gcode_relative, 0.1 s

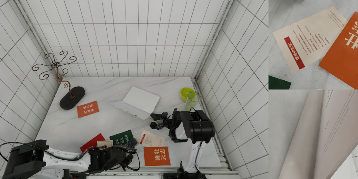R 361 -170 46, 62 74 -25, 51 -14 85, 6. L 133 -49 82, 49 -67 -56, -82 -58 -2, 9. Camera -116 -53 876, 65 0 -76, 0 -100 0

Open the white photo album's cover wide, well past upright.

T1 G91 G1 X-1.5 Y-1.3 Z0.3 A-0.6 B-0.6 C0.1 S24.9
T2 G91 G1 X0.0 Y0.0 Z0.0 A0.0 B0.0 C0.0 S9.0
